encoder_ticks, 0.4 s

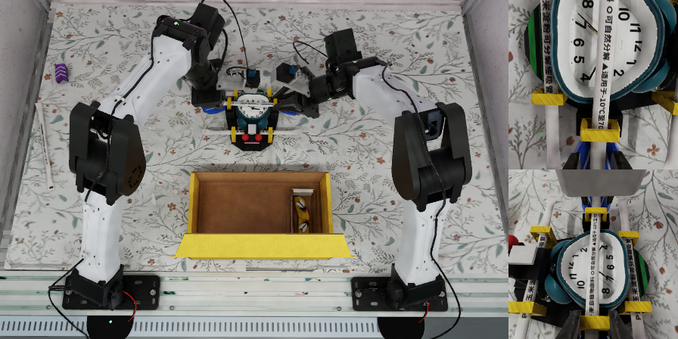R joints 15 128 91 -32 -53 -63, 424 -49 65, 0 83 -56, 100 -1 0, 24. L joints -23 134 117 -68 13 65, 426 87 69, 2 -25 -97, -100 -2 -2, 22. Camera -6 11 867, 31 -1 -95, 1 -100 1
2220,3500,3083,1682,1440,1329,24,1792,3567,3384,1272,2195,2792,22

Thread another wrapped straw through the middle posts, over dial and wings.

2220,3500,3083,1682,1440,1329,17,1792,3567,3384,1269,2194,2792,22
